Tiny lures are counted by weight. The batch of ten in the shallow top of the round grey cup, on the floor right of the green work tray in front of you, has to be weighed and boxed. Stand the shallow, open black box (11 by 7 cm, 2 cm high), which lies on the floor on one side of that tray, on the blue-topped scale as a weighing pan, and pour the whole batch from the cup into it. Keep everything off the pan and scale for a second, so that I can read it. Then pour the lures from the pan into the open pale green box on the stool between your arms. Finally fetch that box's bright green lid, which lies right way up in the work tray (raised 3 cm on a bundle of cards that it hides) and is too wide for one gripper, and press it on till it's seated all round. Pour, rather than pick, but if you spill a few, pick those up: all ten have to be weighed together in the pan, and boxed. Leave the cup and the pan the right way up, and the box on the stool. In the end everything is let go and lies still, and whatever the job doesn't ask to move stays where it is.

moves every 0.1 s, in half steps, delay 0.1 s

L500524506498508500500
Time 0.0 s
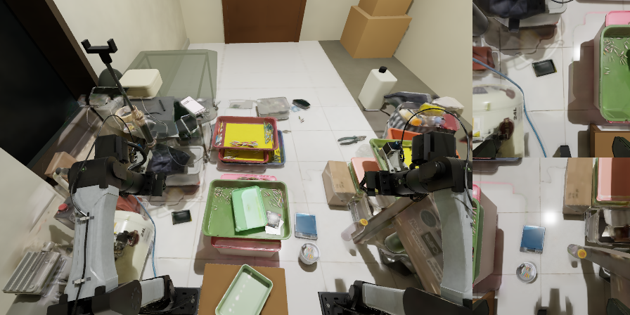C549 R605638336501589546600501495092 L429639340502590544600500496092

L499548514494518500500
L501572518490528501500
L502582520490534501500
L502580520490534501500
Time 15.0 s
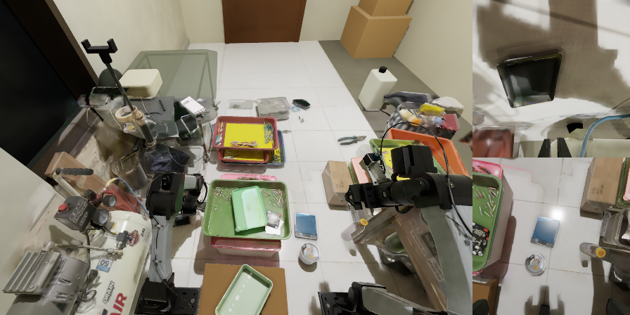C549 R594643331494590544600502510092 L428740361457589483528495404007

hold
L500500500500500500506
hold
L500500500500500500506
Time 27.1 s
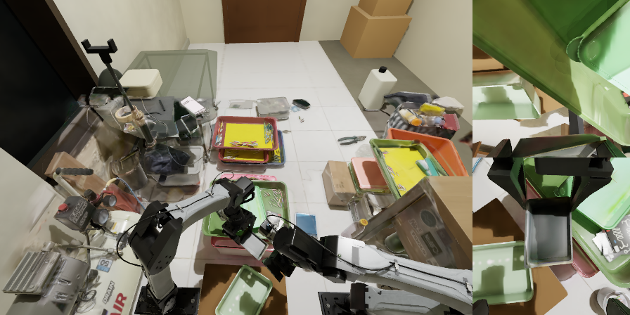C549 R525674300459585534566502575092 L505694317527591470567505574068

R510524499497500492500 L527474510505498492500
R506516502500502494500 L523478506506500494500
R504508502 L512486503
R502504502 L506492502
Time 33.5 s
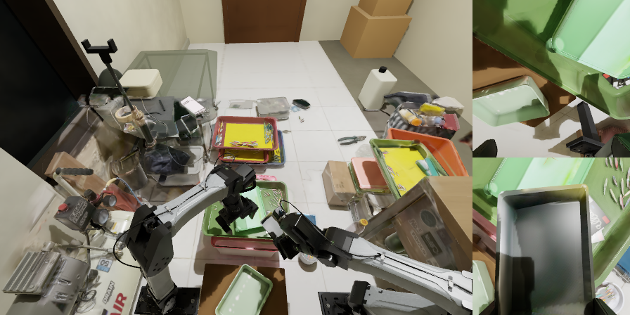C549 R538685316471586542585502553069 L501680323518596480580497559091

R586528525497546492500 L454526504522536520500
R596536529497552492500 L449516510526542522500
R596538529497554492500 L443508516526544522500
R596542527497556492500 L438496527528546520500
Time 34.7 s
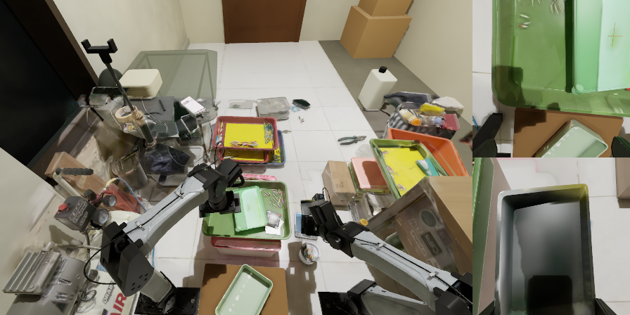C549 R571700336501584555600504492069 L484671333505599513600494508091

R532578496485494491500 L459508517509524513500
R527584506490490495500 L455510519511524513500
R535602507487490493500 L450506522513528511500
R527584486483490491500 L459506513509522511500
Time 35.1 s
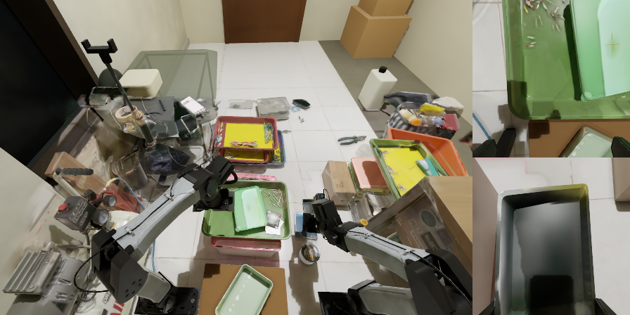C549 R576709341502583556600504492069 L480669336506598520600495496091

R523582486483488493500 L461508513509524511500
R520584500490486495500 L459510517509526509500
R526602502486484495500 L451510520511528509500
R521586480481486493500 L465512511505522510500
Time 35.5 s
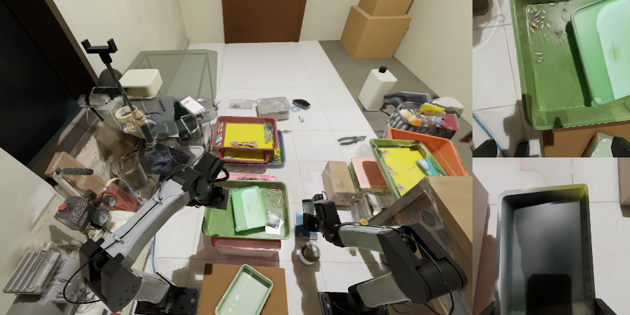C549 R579719346501583556600502495069 L474666340508596528599496485091

R516584479484486495500 L469514508505524508500
R513586491490486497500 L469514512504526504500
R519600488486488497500 L463512515506528504500
R514582479484490495500 L474514506504524504500
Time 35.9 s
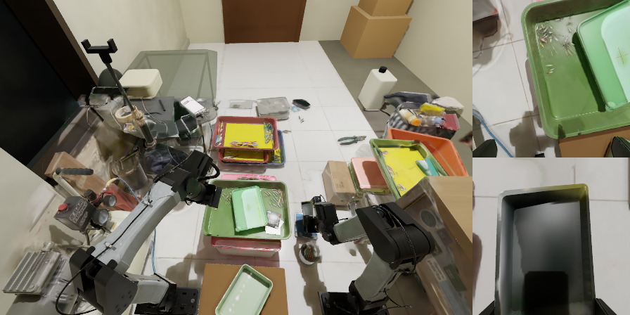C549 R582731349499584555600501500069 L469664344510593535597499475091

R507566485488490497500 L480518504500524502500
R502554496494492498500 L482520501498522502500
R504556494494496498500 L482520503500520502500
R503552488492496499500 L486520501500518500500
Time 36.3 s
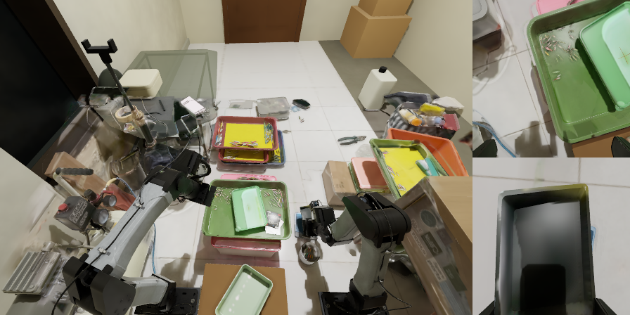C549 R583740348498585552600500504069 L466662346514591538594500465091

R505544488492498499500 L488522499498514500500
R505538490494498500500 L490524499496512500500
R505534490 L492524499496510500500
R503536488494498500500 L492524499496508500500
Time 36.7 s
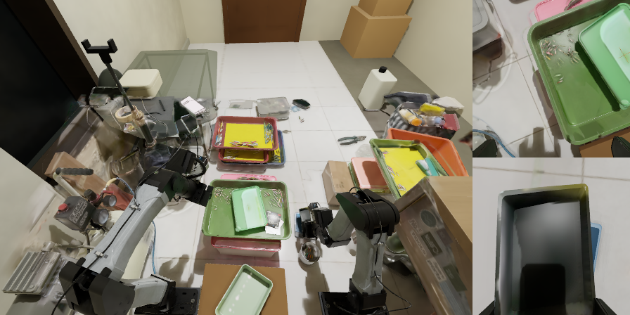C549 R583745349498585552600500505069 L464661347517590540591501459091

R503536486492498499500 L492524499496508500500
R503534486492498499500 L490524499496508500500
R503528486494500498500 L492524497494506500500
R503522488 L496524494494504500500
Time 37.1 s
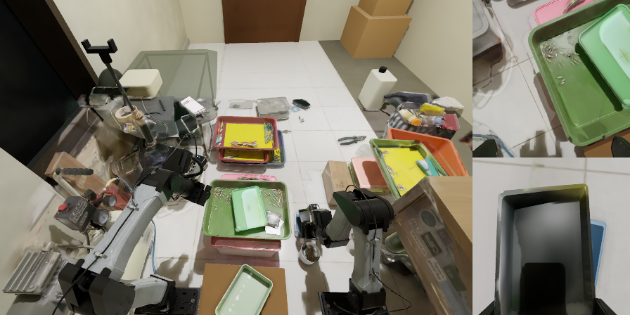C549 R583748349498585552600500505069 L463661348519589541590501456091

R503520486494500498500 L498524494494502500500
R503518486494500498500 L498526494492502503500
R505518486494500498500 L496526494492502503500
R505518486494500498500 L498526494492502503500
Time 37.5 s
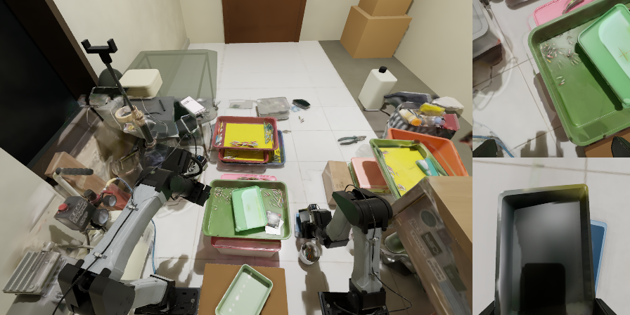C549 R583748349498585552600500505069 L463661347519589541589501455091

R503514488 L496524496494500500500
R504508494 L498518498
R502504496 L498510500
L500506502
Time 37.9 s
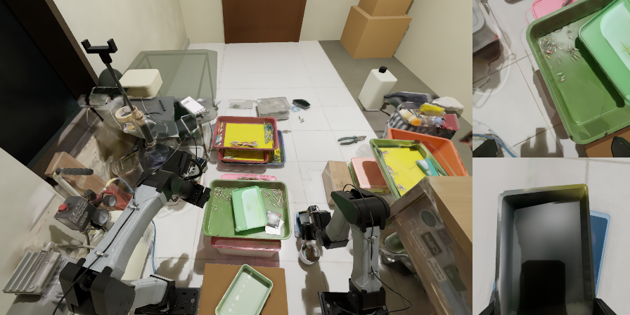C549 R583750347498587550600500505069 L462663347519590538589500455091

L500504502
hold
L500504500
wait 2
R504508504
R506516506
R507518510
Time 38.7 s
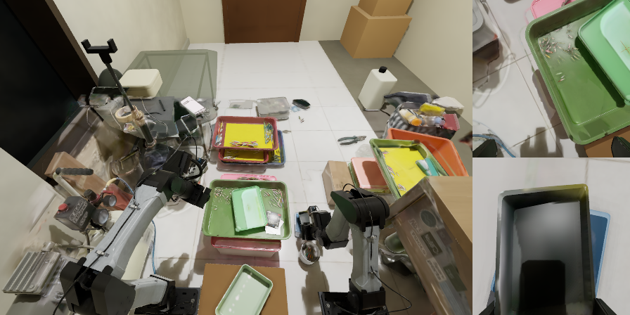C549 R584751347498587550600499505069 L462664347519590538589500455091

R503514512
R501510514
R499512510
R498514506
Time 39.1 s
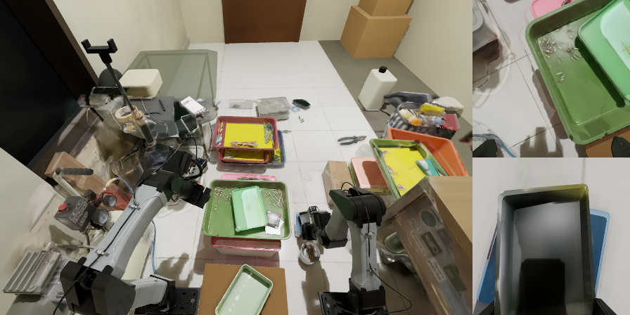C549 R585754348499587550600499505069 L462664347519590538589500455091

R496512504
R496506504
R496502504
R496500506
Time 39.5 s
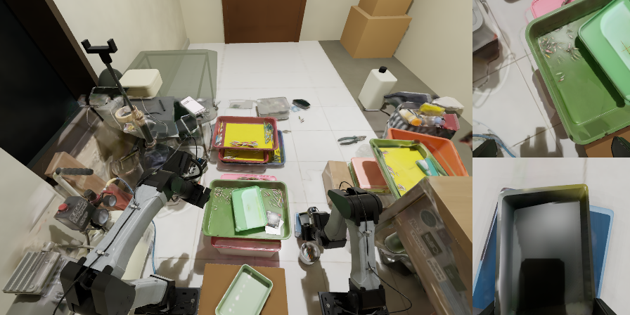C549 R585756348499587549600498505069 L462664347519590538589500455091

R496500504
R496498504
R496498504
R498498504
R498500502
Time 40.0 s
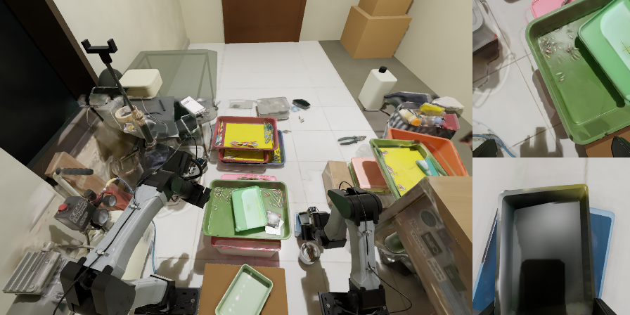C549 R585756349498587550600499505069 L462664347519590538589500455091

hold
hold
hold
R500500500500500500524
R500500500498500500524
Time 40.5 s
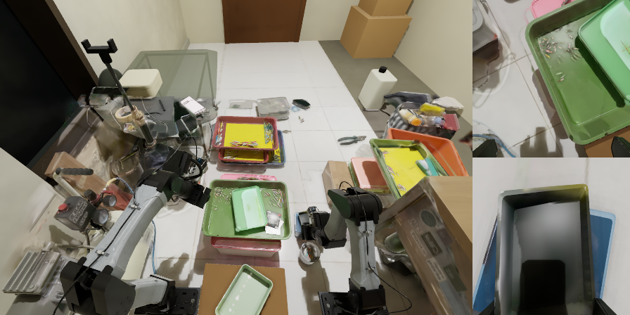C549 R585756349498587550600499505074 L462664347519590538589500455091

R500500500498500500513
hold
hold
hold
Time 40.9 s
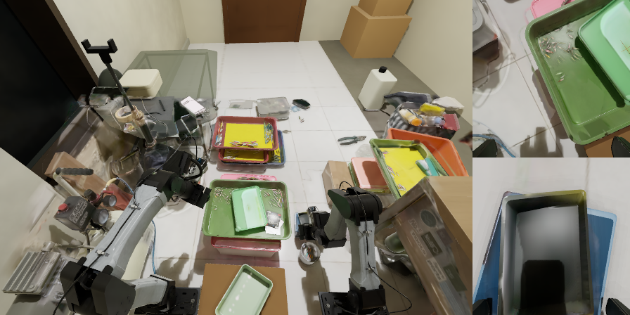C549 R585756349498587549600499505092 L462664347519590538589500455091

R499472508
R499446518
R499398514508500501500
R500366502512502501500
